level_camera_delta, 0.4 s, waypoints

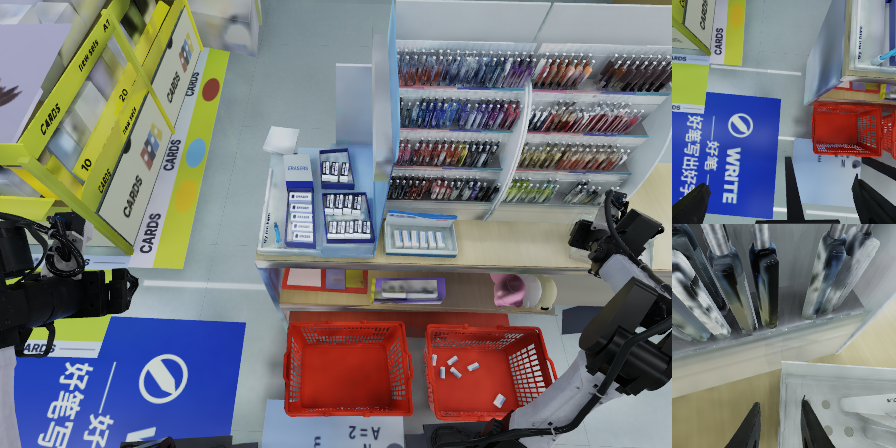R 626 804 451, 28 61 74, 95 -4 -32, 25. L -375 564 207, -2 87 49, 100 -1 5, 92. Camera 871, 0 87 50, 100 0 0

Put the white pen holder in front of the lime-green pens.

R505516508501502500501 L500500500
